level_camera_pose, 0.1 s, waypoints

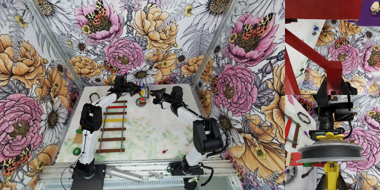R 62 623 533, -87 10 48, 12 -90 42, 19. L -12 671 616, 94 23 25, 12 -91 40, 16. Camera 885, 0 77 63, 100 0 0
R515656383413510548512410542019 L497668404594523525512409540016

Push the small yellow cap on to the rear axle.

R515655383411509544511409540000 L496667404595522524511409540000
